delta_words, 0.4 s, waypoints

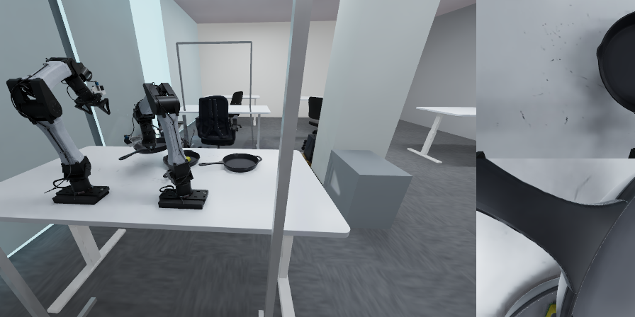R -486 366 967, -16 93 34, -28 -37 88, 4. L -722 159 974, 3 87 49, 100 0 -6, 94. Camera 487, 0 40 92, 100 0 0

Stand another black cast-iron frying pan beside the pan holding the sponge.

R left 68 down 4 away 16 tipaway 3 ccw 7 tipright 2 close 4 L right 0 open 1
